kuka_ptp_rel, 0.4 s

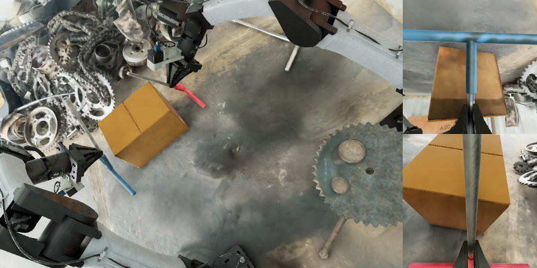R joints 27 148 131 -40 -52 -55, 467 78 94, -6 85 -52, 99 11 8, 8. L joints 20 127 113 -80 39 -81, 429 356 122, 17 -60 -78, 97 23 4, 8. Camera -83 84 703, 51 3 -86, -55 -75 -35

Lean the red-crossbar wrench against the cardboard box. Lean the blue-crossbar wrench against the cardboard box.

R: PTP_REL {A1 -0.01, A2 -0.47, A3 -1.28, A4 1.37, A5 -0.12, A6 0.62}
R: GRIP(0.0)
L: PTP_REL {A1 0.00, A2 0.39, A3 0.64, A4 -0.57, A5 0.10, A6 0.33}
L: GRIP(0.0)
